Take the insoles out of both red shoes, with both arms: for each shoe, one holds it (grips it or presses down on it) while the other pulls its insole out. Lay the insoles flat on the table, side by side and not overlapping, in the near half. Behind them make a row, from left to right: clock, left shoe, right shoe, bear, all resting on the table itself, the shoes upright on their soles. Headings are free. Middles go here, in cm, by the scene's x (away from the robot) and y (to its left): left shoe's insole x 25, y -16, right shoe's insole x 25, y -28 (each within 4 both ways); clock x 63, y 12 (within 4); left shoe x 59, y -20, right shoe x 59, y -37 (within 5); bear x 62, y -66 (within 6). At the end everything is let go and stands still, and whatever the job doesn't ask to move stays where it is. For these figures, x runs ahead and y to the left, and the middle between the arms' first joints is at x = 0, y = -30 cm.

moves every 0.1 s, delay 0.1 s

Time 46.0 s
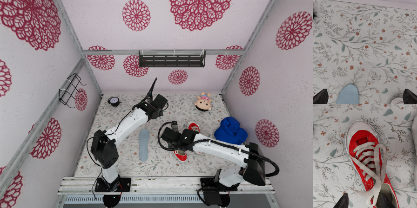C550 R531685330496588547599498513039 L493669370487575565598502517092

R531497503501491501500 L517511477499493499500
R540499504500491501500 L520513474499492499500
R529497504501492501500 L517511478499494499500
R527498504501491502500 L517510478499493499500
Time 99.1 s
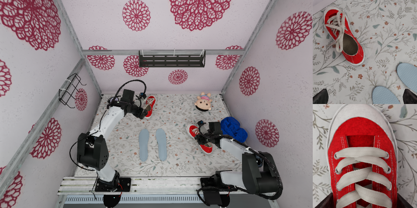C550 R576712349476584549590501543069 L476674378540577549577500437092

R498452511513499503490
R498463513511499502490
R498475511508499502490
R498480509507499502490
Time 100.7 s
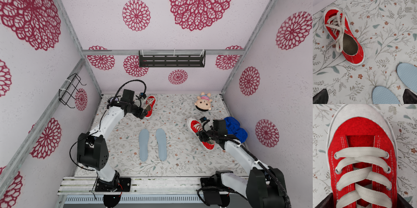C550 R576700352473577558590498544069 L476674378540577549577500437092

hold
R493502511499502500490
R486502522498504500490
R479501534498506500490
R475498540500508500490
R477497542501510500490
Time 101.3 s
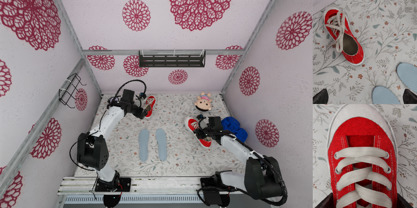C550 R570701360474579555590499544069 L476674378540577549577500437092

R487497530501509500490
R488499529500510500490
R486500530499510499490
R479502537498510499490
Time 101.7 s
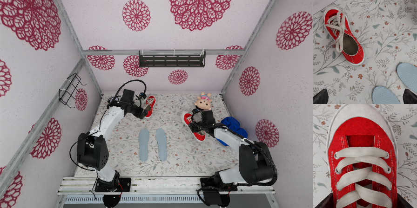C550 R564701370477579557592499538069 L476674378540577549577500437092

R484502526498508499490
R486502525498509499490
R487503526498510499490
R481505533497510499490
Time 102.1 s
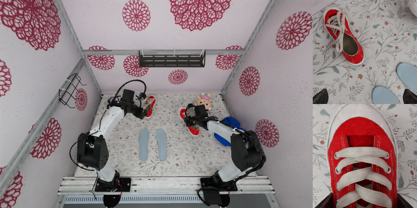C550 R558700381479579558594500534069 L476674378540577549577500437092

R486505522497508498490
R487506520496508498490
R487507521495509497490
R482508529495510497490
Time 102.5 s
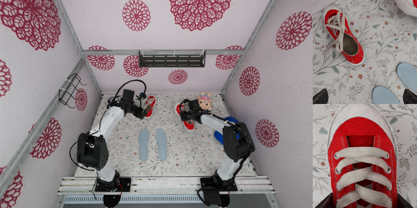C550 R551700391481579558595501530069 L476674378540577549577500437092

R487508519496508497490
R487509517495509497490
R488509519494510497490
R483509529494510497490
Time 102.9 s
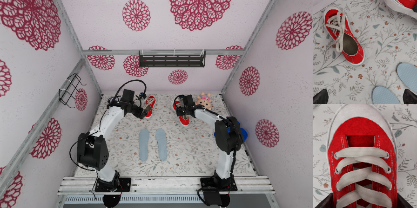C550 R545700401483580558597502525069 L476674378540577549577500437092

R488509518495508497490
R488511515495508496490
R488512516494509495490
R483511526494510495490
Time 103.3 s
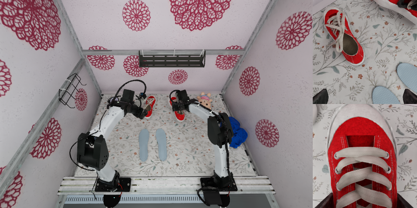C550 R539700411485580558598503521069 L476674378540577549577500437092

R489511517495509496490
R493517510494508495490
R497523506493508495490
R496524511494508495490
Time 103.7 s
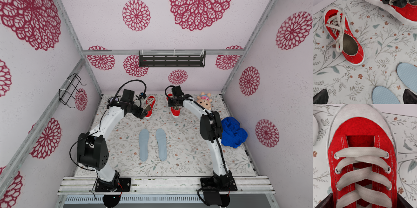C550 R533701420487581558598503517069 L476674378540577549577500437092

R498523505495506495490
R501523498495505494490
R502521495495504495490
R501518498497504495490
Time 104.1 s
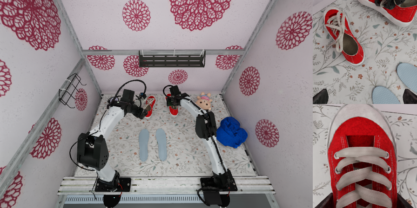C550 R532707423489582556599503515069 L476674378540577549577500437092

R501517500498504496490
R501517499498504496490
R502515498498504496490
R502514498498504496490
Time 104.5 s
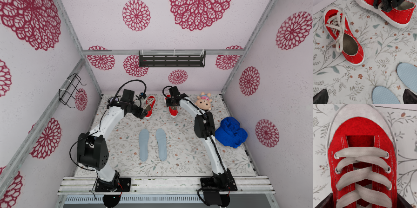C550 R531710424489583555599503515069 L476674378540577549577500437092

R502514497499504496490
R502513497499504496490
R502512497499504496490
R502512496499504496490
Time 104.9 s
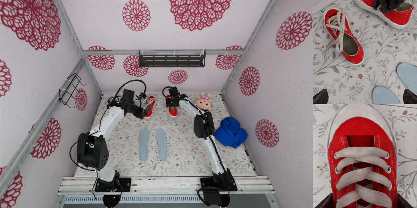C550 R531711424489583555599503515069 L476674378540577549577500437092

R502513496499504496490
R503512496499504496490
R503513496499504496490
R503513495498504496490
R503513495498503496490
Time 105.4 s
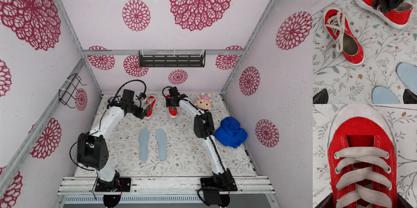C550 R532711425491582556599502513069 L476674378540577549577500437092

R502511495498502497490
R502508496498501498490
R502504498
hold
